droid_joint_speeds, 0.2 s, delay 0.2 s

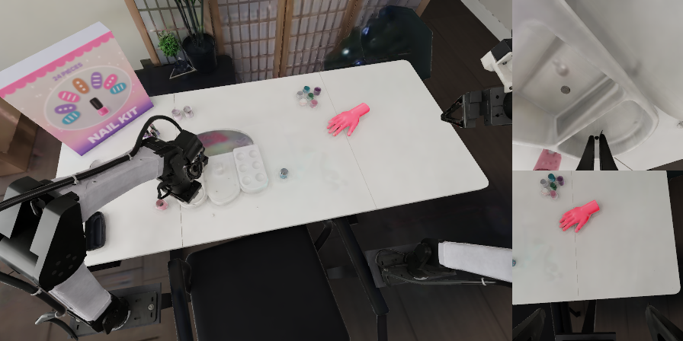R joints -14 76 100 -85 -6 -10, 269 -445 326, 49 0 -87, -2 -100 -1, 92. L joints -34 112 76 -57 0 4, 284 215 33, -4 4 -100, -60 -80 -1, 3. Camera 14 39 724, 43 -6 -90, -14 -99 0

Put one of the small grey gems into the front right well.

[0.00, 0.00, 0.00, 0.00, 0.00, 0.00, 0.00, 0.00, 0.00, 0.02, -0.01, 0.00, 0.00, 1.00]
